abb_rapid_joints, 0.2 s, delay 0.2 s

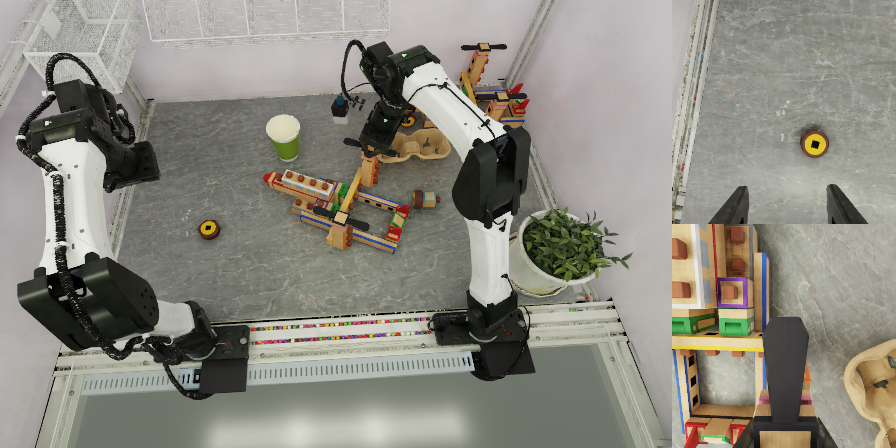R joints 25 120 119 -79 -10 -40, 388 -91 171, 7 24 -97, 91 -41 -3, 31. L joints 17 78 82 -70 3 4, 296 380 242, 39 8 -92, 20 -98 0, 45. Camera -163 7 844, 47 -1 -88, -6 -100 -2
T_ROB_R: MoveAbsJ [24.8,120.5,119.3,-79.1,-10.0,-39.8], vmax, fine, tool0;
T_ROB_R: g_MoveTo 30.6;
T_ROB_L: MoveAbsJ [16.8,78.0,82.2,-70.0,2.8,4.0], vmax, fine, tool0;
T_ROB_L: g_MoveTo 44.6;

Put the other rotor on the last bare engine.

T_ROB_R: MoveAbsJ [24.2,118.0,115.0,-75.4,-10.3,-39.1], vmax, fine, tool0;
T_ROB_R: g_MoveTo 0.0;
T_ROB_L: g_MoveTo 45.1;
